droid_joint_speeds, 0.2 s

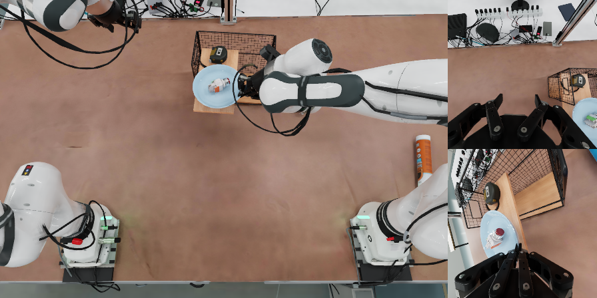R joints 55 8 -5 -129 46 164 31, 421 -31 219, 19 50 -84, -31 -78 -54, 4. L joints 85 18 -110 -119 30 129 -33, 583 351 355, 34 -4 -94, -9 -100 1, 80. Camera -89 22 1038, 35 1 -94, -1 -100 -1

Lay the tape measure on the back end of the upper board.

[-0.02, 0.14, 0.04, 0.07, 0.21, 0.06, -0.20, 1.00, 0.02, 0.03, -0.03, -0.01, 0.00, -0.01, 0.00, 0.10]
